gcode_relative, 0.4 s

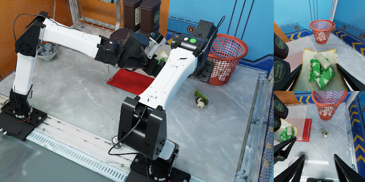R 253 -306 256, 61 6 -79, 5 -100 -4, 72. L 323 -163 211, 79 -45 -43, -50 -87 0, 82. Camera -437 -434 807, 66 32 -68, 44 -90 0

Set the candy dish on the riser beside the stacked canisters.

T1 G91 G1 X0.0 Y0.0 Z-0.6 A0.3 B0.0 C0.0 S73.2
T2 G91 G1 X50.3 Y-7.1 Z2.4 A0.7 B0.0 C6.5 S41.3
